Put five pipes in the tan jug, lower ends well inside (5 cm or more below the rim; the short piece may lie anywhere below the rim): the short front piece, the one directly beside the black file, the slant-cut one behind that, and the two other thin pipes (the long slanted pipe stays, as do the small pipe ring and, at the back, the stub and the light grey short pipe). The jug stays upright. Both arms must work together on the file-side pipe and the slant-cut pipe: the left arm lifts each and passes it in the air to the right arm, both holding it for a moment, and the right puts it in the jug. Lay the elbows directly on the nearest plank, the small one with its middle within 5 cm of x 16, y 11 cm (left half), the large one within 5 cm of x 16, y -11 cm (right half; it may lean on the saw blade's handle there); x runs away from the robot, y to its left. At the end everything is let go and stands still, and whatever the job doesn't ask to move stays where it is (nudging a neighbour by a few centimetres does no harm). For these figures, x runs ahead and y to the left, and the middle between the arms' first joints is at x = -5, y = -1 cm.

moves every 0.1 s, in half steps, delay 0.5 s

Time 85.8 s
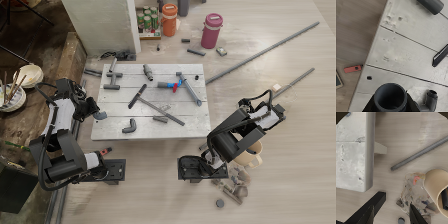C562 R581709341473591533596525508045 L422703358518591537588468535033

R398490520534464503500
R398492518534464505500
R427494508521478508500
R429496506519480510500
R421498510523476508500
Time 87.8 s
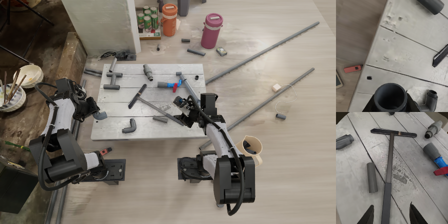C562 R516702357435559548550485586045 L422703358518591537588468535033

R481534492498492496500
R491534489494494496500
R497532488494496496500
R501530490494498496500
R501524490494498498500
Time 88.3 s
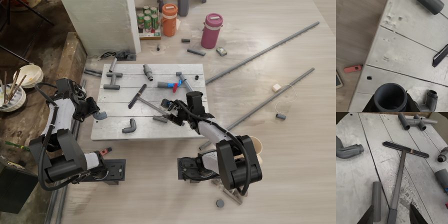C562 R502705359428555542535476591045 L422703358518591537588468535033

R501522488
R501522490496498498500
R501524488494498498500
R503520486494498498500
R503512488
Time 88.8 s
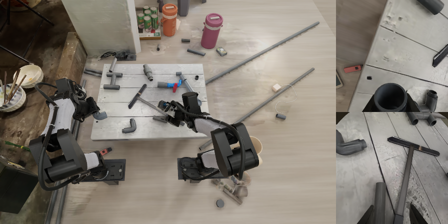C562 R501710359429558539533479592045 L422703358518591537588468535033

R503506490
R503506490
R503506490
R503506490
R503504492
